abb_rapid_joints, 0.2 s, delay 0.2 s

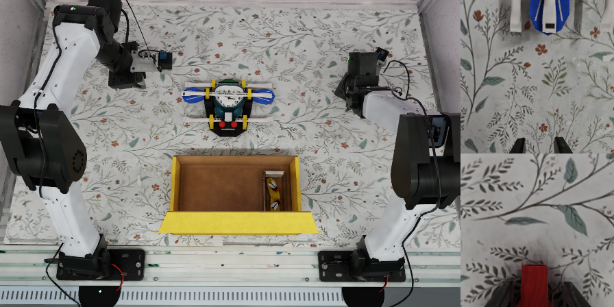R joints 2 115 65 -5 20 26, 468 -345 14, 55 -32 -77, -51 -86 0, 45. L joints -5 123 109 -72 15 83, 428 221 114, 8 -27 -96, -100 -2 -7, 22. Camera -6 11 867, 31 -1 -95, 1 -100 1
T_ROB_R: MoveAbsJ [1.9,115.4,64.9,-5.4,19.6,26.3], vmax, fine, tool0;
T_ROB_R: g_MoveTo 44.7;
T_ROB_L: MoveAbsJ [-5.2,122.7,109.4,-71.9,15.2,83.3], vmax, fine, tool0;
T_ROB_L: g_MoveTo 21.9;

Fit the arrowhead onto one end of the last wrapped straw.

T_ROB_R: MoveAbsJ [1.9,115.9,65.9,-5.8,19.0,26.3], vmax, fine, tool0;
T_ROB_L: g_MoveTo 22.3;
